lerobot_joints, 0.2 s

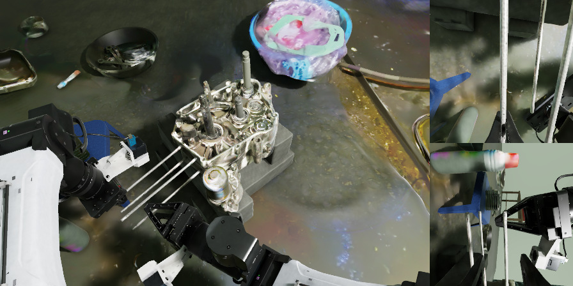R joints 60 75 25 45 -3 -92, 189 162 222, 45 89 -8, 2 9 100, 44. L joints 24 77 77 -86 14 67, 222 241 216, 16 -19 -97, -70 -71 3, 5. Camera -15 -7 738, 58 10 -81, 6 -99 -8
{"right_j1.pos": 60.4, "right_j2.pos": 75.0, "right_j3.pos": 25.2, "right_j4.pos": 45.0, "right_j5.pos": -2.7, "right_j6.pos": -91.9, "right_grip.pos": 46, "left_j1.pos": 23.7, "left_j2.pos": 77.4, "left_j3.pos": 77.2, "left_j4.pos": -85.9, "left_j5.pos": 14.3, "left_j6.pos": 67.2, "left_grip.pos": 5}

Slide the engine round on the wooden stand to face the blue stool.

{"right_j1.pos": 60.5, "right_j2.pos": 75.3, "right_j3.pos": 25.2, "right_j4.pos": 46.1, "right_j5.pos": -2.1, "right_j6.pos": -92.2, "right_grip.pos": 45, "left_j1.pos": 24.0, "left_j2.pos": 78.0, "left_j3.pos": 77.6, "left_j4.pos": -87.2, "left_j5.pos": 14.9, "left_j6.pos": 68.0, "left_grip.pos": 0}
